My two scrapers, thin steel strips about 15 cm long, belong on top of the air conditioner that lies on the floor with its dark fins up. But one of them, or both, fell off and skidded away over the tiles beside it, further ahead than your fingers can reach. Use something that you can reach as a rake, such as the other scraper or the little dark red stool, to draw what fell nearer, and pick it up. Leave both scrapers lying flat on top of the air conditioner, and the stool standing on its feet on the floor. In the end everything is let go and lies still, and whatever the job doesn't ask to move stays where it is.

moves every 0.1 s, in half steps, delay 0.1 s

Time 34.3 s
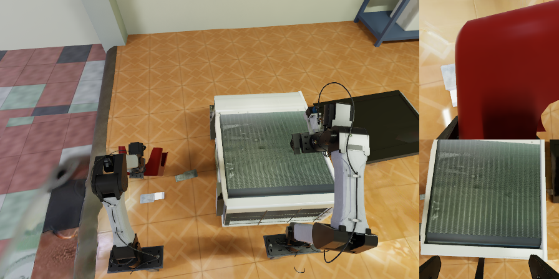C556 R579667355495586550600500510092 L396765380469591527503473596053

L497504492
L497504492
L497504492
L497504492
L497504492
L497504492
L497504492
L497504492
L497502494
L496500496
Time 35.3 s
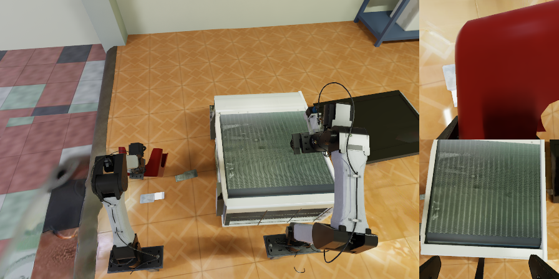C556 R579667355495586550600500510092 L396766379469592526503474596053

hold
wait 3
L498498500489512505490
L498498500481526506490
L499496510477538508490
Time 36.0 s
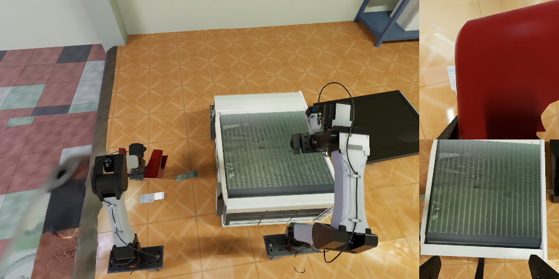C556 R579667355495586550600500510092 L396767376469593522506479598053

L497486532483544506490
L496480544487548507490
L496480544487548507490
L498484540485550509490
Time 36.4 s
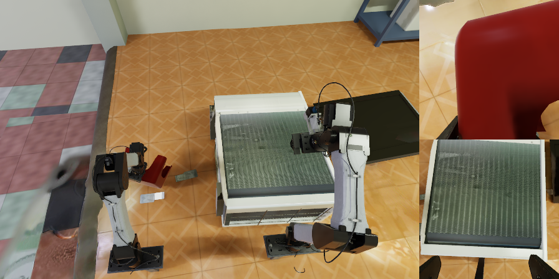C556 R579667355495586550600500510092 L396768376469594514526494596053

L500486538485552509490
L500486542487552509490
L499484546487552511490
L499484552489554513490
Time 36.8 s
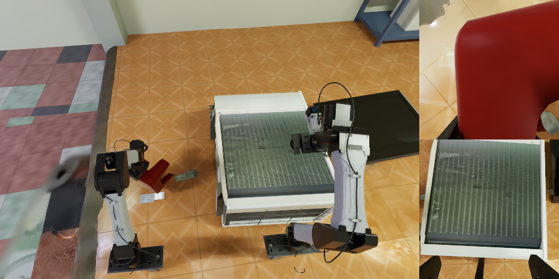C556 R579667355495586550600500510092 L396768378470595511549506587053

L501484552491556513490
L502482555491556513490
L502480557491556513490
L504480563492556515490
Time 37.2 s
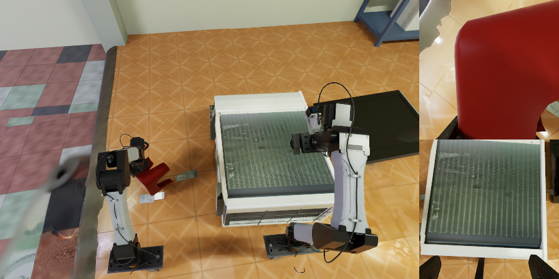C556 R579667355495586550600500510092 L395768382467594512569515571053

L506478563494558516490
L507478565494558516490
L507478569496558516490
L508476575498558518490
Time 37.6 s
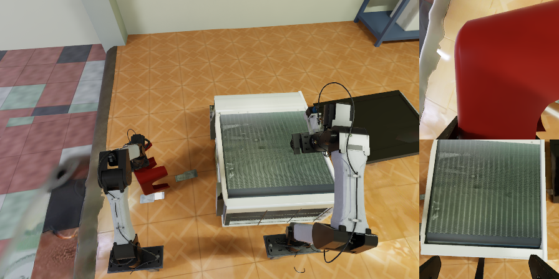C556 R579667355495586550600500510092 L394767388465592515584524549053

L508474575500558518490
L510474577502558520490
L510474577502558520490
L510474579502556522490
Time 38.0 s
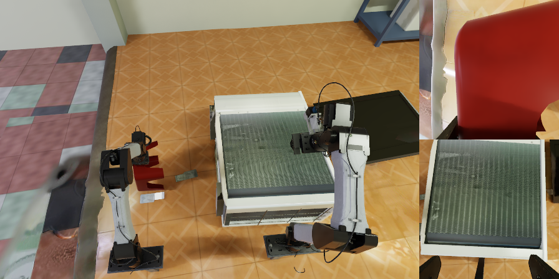C556 R579667355495586550600500510092 L393767396463590523591532525053

L510472579502556524490
L510472581504556524490
L512470584506556525490
L512470584507556527490
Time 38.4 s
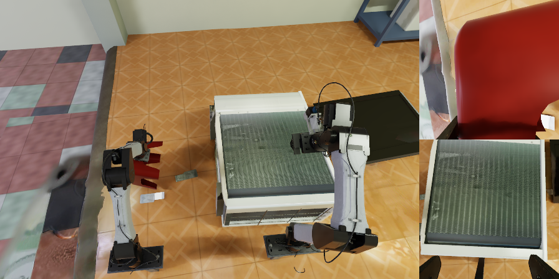C556 R579667355495586550600500510092 L393766404461586532591541501053

L514470584509556527490
L514470584509554529490
L515470586511554529490
L517470586513552529490
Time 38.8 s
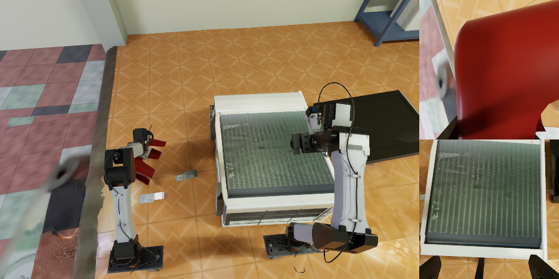C556 R579667355495586550600500510092 L392766413460580545582553480053

L519470588515552530490
L521472589517552530490
L521472589517552530490
L521476589519550530490
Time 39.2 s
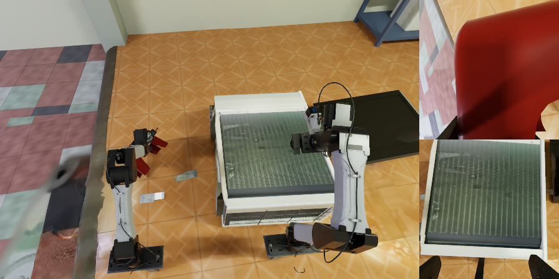C556 R579667355495586550600500510092 L392766423460570559567566467053

L523476589521550530490
L525480589525548531490
L523482589525548531490
L523488587527546531490
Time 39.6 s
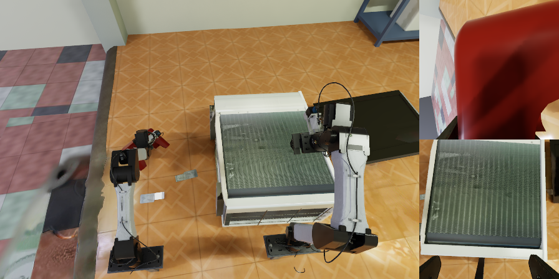C556 R579667355495586550600500510092 L394769433464558573548579461053

L522492583529546531490
L519494568529540529490
L518496556526536525490
L520502538524528521490
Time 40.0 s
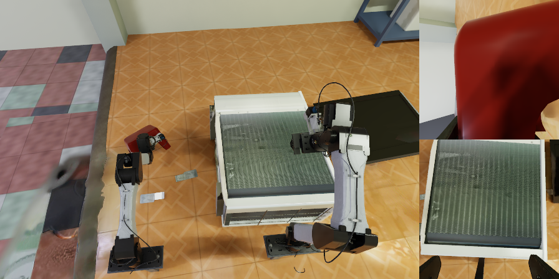C556 R579667355495586550600500510092 L396775441471545585528589463053

L523502529526520517490
L527512515523516514490
L527522507519512512490
L532528501517512512490
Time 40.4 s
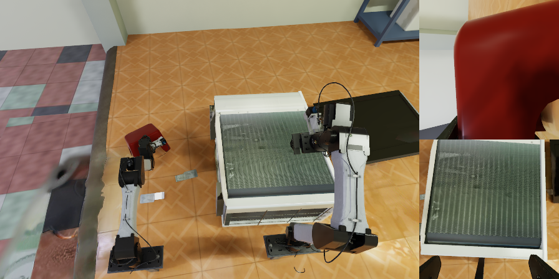C556 R579667355495586550600500510092 L396780442473532591519594473053

L533536493515510512490
L537536490511510511490
L540536486507510509490
L540538484505510507490
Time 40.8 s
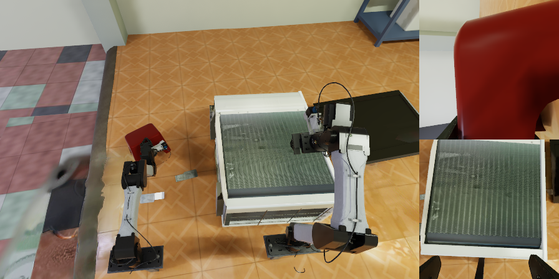C556 R579667355495586550600500510092 L397783440472521594514597482053

L542542480505510507490
L542546478503510506490
L542548478501508506490
L540542486500508504490
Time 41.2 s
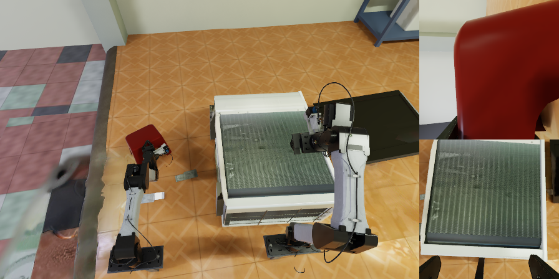C556 R579667355495586550600500510092 L399785437472514595510599489053

L538546484498508502490
L538548484498510502490
L538550482498510502490
L536548486496510502490
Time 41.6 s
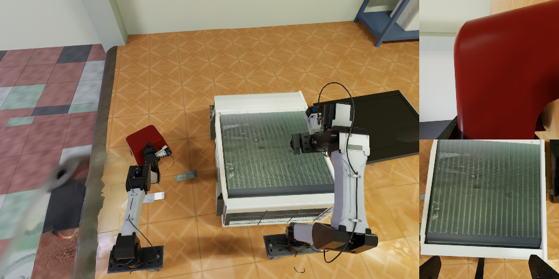C556 R579667355495586550600500510092 L400787435471510595507599492053

L536548486494510499490
L536552484494510499490
L538556482494510501490
L538558482494510501490
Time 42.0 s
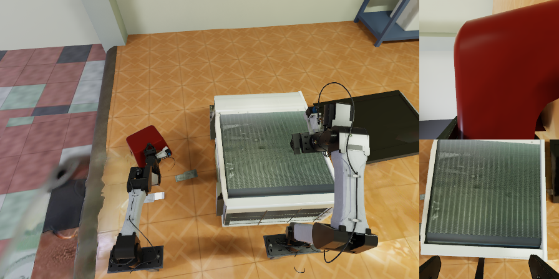C556 R579667355495586550600500510092 L401788434471507595506600495053

L536556484494510499490
L534552485492510499490
L532550485490510497490
L531548487490512497490
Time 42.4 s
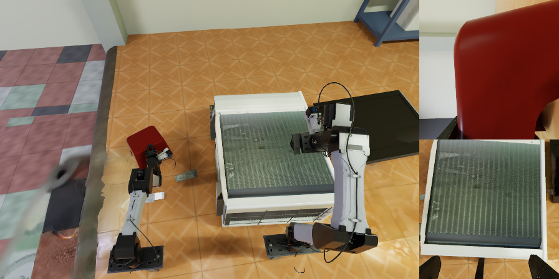C556 R579667355495586550600500510092 L402789434470504595504600497053

L531550487488512497490
L531550487488512497490
L531548487490510497490
L529548487490510497490
L529550487488510497490
L531548487490510497490
L531548487490512497490
L531548487490512497490
L531548487490512497490
L531548487490510497490
L500500500500500500490
L500500500
L502504500
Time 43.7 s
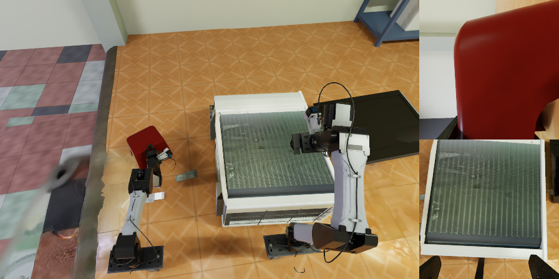C556 R579667355495586550600500510092 L402789433470504595504600497053

L506502501
L506508501498502500514
L506512501496502500512
L508518497494502497524
L509512493498502498514
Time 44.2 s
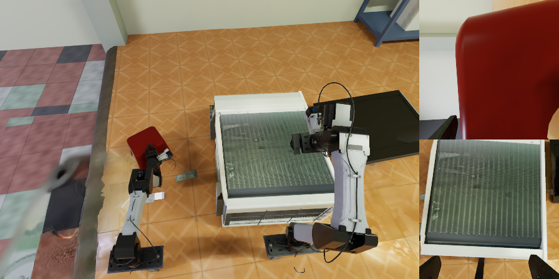C556 R579667355495586550600500510092 L402792433470507595504600494068

L509510491498502498520
L511516487496502496514
L512518483496502496507
L516518482496502496500
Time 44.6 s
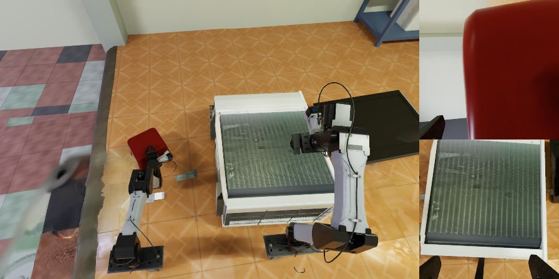C556 R579667355495586550600500510092 L402795431470511595504599490091

L518516482496504496500
L518510484499504494500
L526500464497504494500
L532490445497504494500
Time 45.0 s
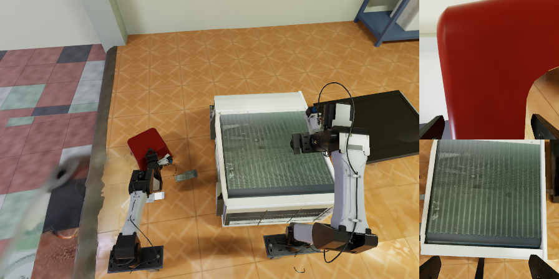C556 R579667355495586550600500510092 L402799426470515594505599486091

L541476438495504491500
L542462444495504491500
L531456471501502492500
L534442479499504490500
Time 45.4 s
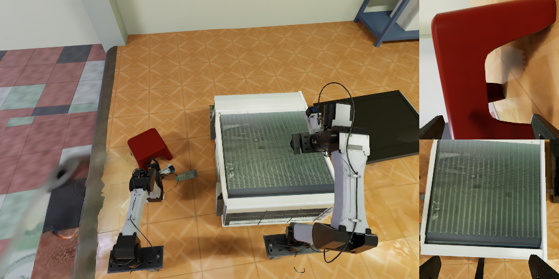C556 R579667355495586550600500510092 L407803411471524593506597477092

L541428476495508487500
L537428490499508488500
L537432488494510483500
L535440473484514480500
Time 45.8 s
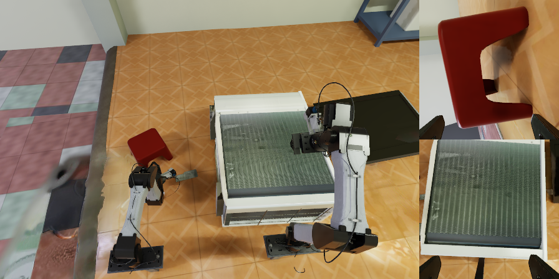C556 R579667355495586550600500510092 L410800402473534590508594467092

L527452471476518477500
L520456484477520473500
L508466497475522471500
L492472503475520469500
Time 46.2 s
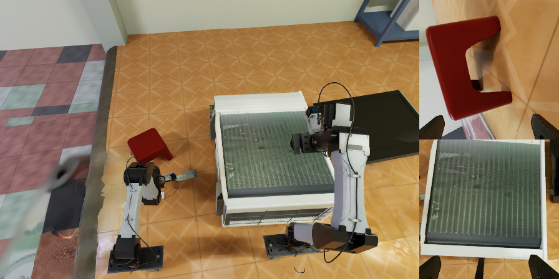C556 R579667355495586550600500510092 L412800393481555581513583446092

L489470507477520470500
L493470507479522470500
L500468500479524470500
L502464498479526472500
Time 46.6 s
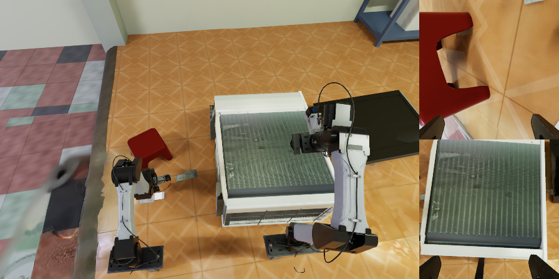C556 R579667355495586550600500510092 L408803387493575565521565427092

L504458500481526472500
L501452508483526474500
L499450514487526474500
L493452513487524474500
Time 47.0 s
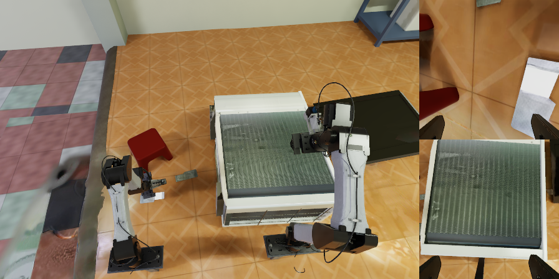C556 R579667355495586550600500510092 L407805377509590543522540411092

L489456511487524473500
L485458509487522473500
L481458510489522473500
L479464504489520473500
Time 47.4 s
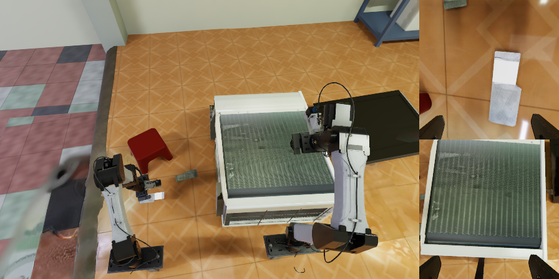C556 R579667355495586550600500510092 L405805369525595520519516403092

L482478494489520475500
L487494485487518474500
L497504488492516479500
L502512502501510486500
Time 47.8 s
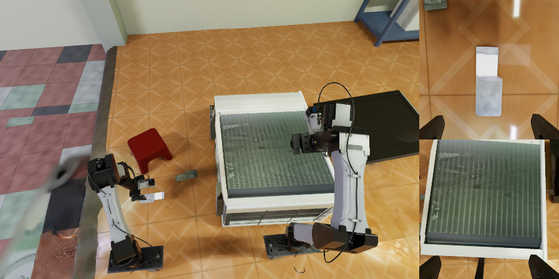C556 R579667355495586550600500510092 L401802364536593503513498401092

L503516514509506489500
L504516517509504491500
L505516515507502491500
L502512518507500491500
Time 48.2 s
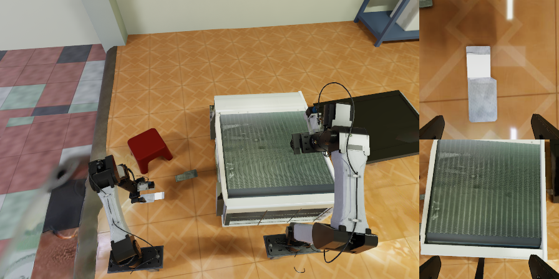C556 R579667355495586550600500510092 L401806363539592500509496401092

L502510520509500491500
L502508518507500491500
L503510514507500493500
L502506516507500493500
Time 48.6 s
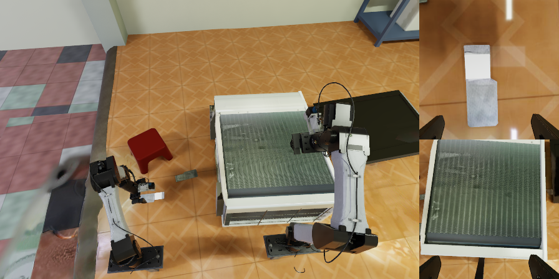C556 R579667355495586550600500510092 L401809363539592499509496400092

L502500516507498493500
L500496518509498493500
L500492518509498493500
L502492518509498493500
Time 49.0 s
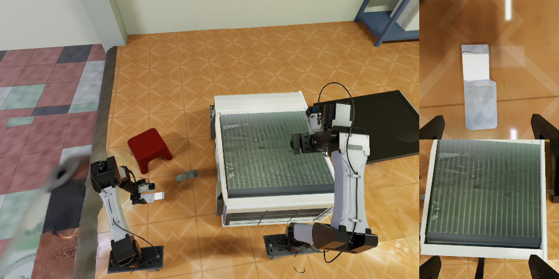C556 R579667355495586550600500510092 L401810362539592499508495400092

L502492518509498493500
L502492518509500493500
L502492516507500493500
L502492518509498493500
L502492520509498493500
L502494518509498493500
L502494518509498493500
L502492518507498493500
L502492516507498493500
L502494520509498493500
L502492518509498493500
L502492518509498493500
L502492518509496493500
L502492518509496493500
L502492516507496493500
L503492514507496493500
L503492514507496493500
L503492514507496493500
L503492514507496493500
L503492514507496493500
L503492514507498493500
L503492514507496493500
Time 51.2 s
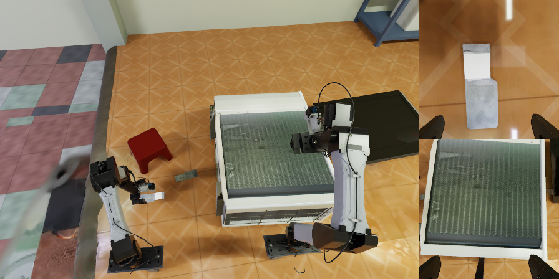C556 R579667355495586550600500510092 L401810363539592500509496400092

L503492512507498493500
L503492512507498495500
L503494512505498494500
L503494510505498494500
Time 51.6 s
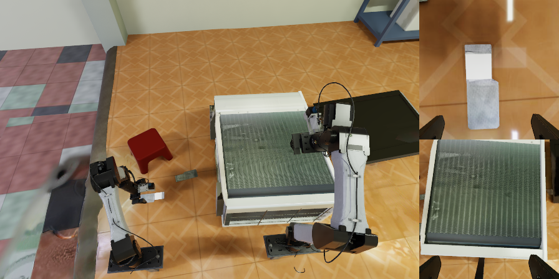C556 R579667355495586550600500510092 L401810363540592501509497400092

L503494512505498494500
L503494512505498494500
L503494512505498494500
L503494512505498494500
L503494512504498496500
L501494512504498496500
L499496508
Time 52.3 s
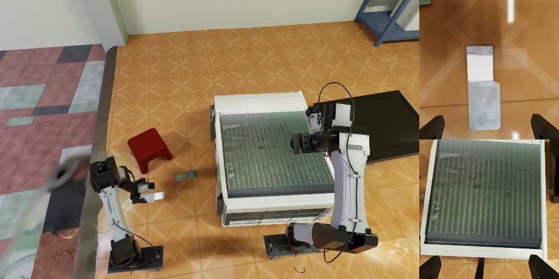C556 R579667355495586550600500510092 L401810363541591501509497400092

L499496508
L497496508
L499496508
L499496508
L499496508
L497496508
L497496508
L497498508
L497498508
L494526503
L490550499498498498500
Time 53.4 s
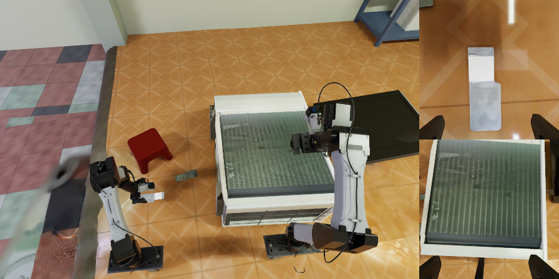C556 R579667355495586550600500510092 L401810364542591502510498401092

L493548493
L497548492
L498542498
L498540502
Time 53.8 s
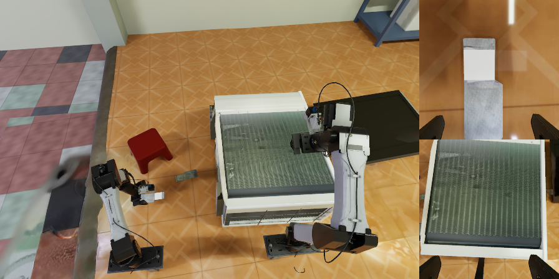C556 R579667355495586550600500510092 L400818364543590502511497401092

L500536496
L498530498
L498524500
L498518504
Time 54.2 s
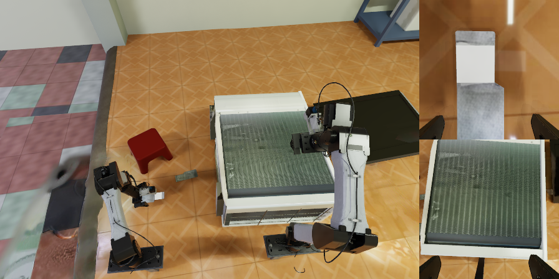C556 R579667355495586550600500510092 L400824363543590501512495401092

L500518502
L500518502
L500520500
L500520500
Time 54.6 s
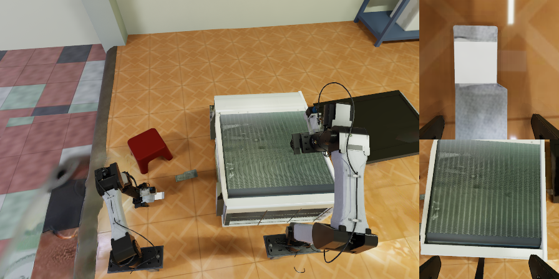C556 R579667355495586550600500510092 L400826363543590501512496401092

L500516498
L501516492
L501516488
L501516486
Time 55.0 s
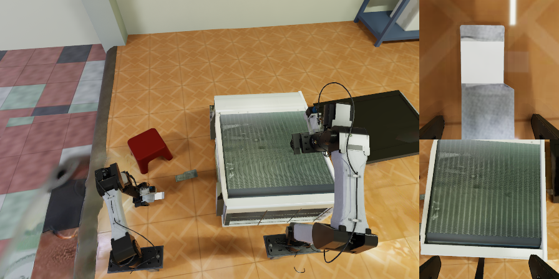C556 R579667355495586550600500510092 L399826365544590503512498401092

L501514486
L501516486
L501516486
L501516486
L501514486
L501514486
L501514486
L501514486
L501514486
L501514486
L501514486
L501514486494500503500
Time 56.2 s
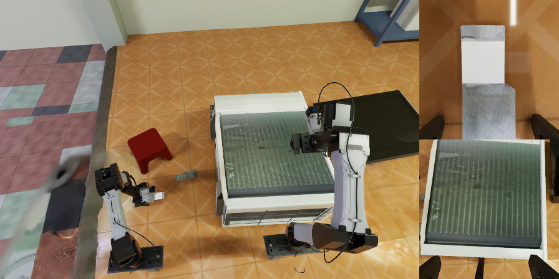C556 R579667355495586550600500510092 L399826365544590504511499401092

L501514486494500503494
L502514484494500503494
L504512482494500503488
L504512480494500503488
L504512478492500503488
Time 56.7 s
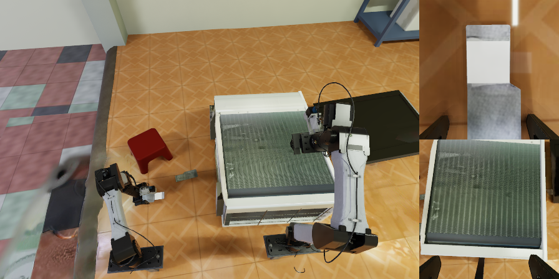C556 R579667355495586550600500510092 L399827366545589505511500401079

L504512476492500503488
L504512478492500503488
L502512478492500503488
L502512476492500503488
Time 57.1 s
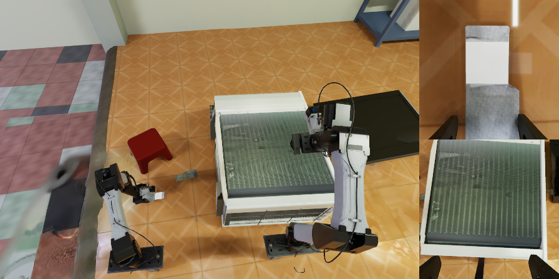C556 R579667355495586550600500510092 L399827366545589506511501401061

L502512478492500503488
L502512478491502505488
L502512478491502505494
L502512478491500505494
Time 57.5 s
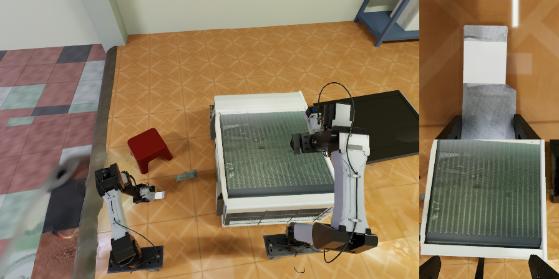C556 R579667355495586550600500510092 L400827366545589506511501401055

L502480478491500505494
L502446478491500505504
L504416480492500503500
L499386506
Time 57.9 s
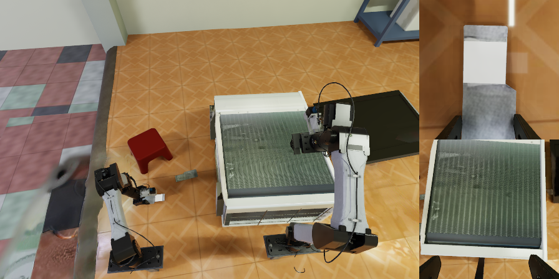C556 R579667355495586550600500510092 L401826361545589501511495401055

L510368537504500502500
L525364549506498501500
L554374540502496498500
L580380528497494494500
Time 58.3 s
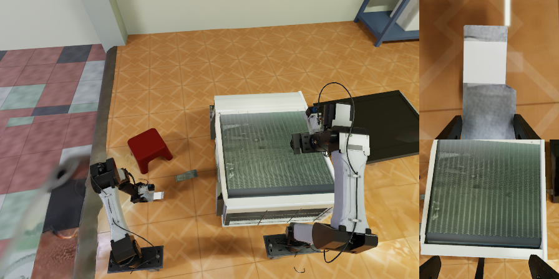C556 R579667355495586550600500510092 L402811361544590499511493401055

L592382523495492491500
L594380526495490489500
L594376528497488490500
L594376528499486490500
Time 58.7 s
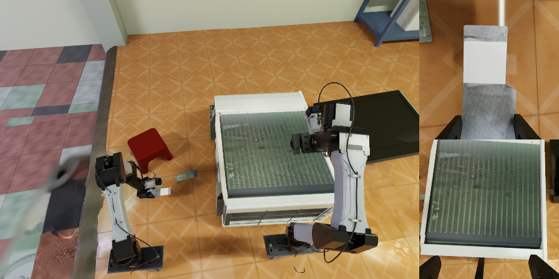C556 R579667355495586550600500510092 L416798362545589494511487401055

L596376524499486488500
L598376520497484488500
L571412513499486490500
L544444506501490492500
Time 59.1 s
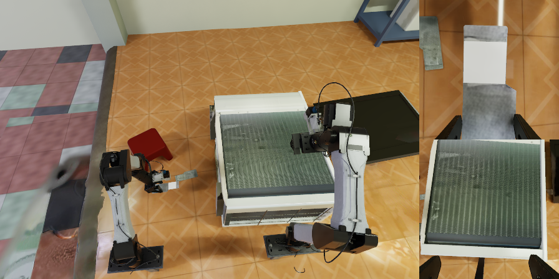C556 R579667355495586550600500510092 L429784365548588493514485402055

L524472498501492492500
L515480495503494494500
L514482499505496494500
L514482497503498494500
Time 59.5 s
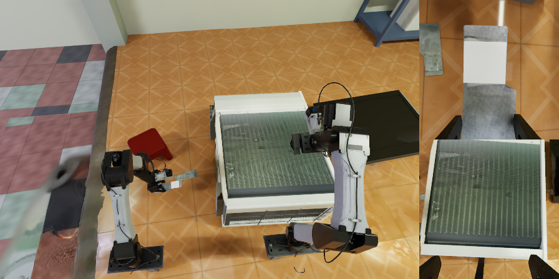C556 R579667355495586550600500510092 L432783364549587494516484403055

L514478499503498494500
L514478499503498494500
L514478499503498494500
L514476499501498494500
